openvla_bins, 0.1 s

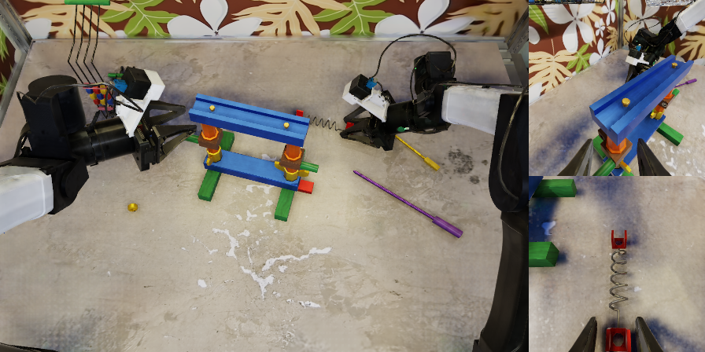R 172 -99 850, -75 8 66, 30 -84 45, 34. L -128 -87 660, 84 -29 45, 49 76 -43, 40. Camera 720, -1 -48 -88

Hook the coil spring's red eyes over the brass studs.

128 129 129 128 128 128 91 128 128 128 128 128 128 110
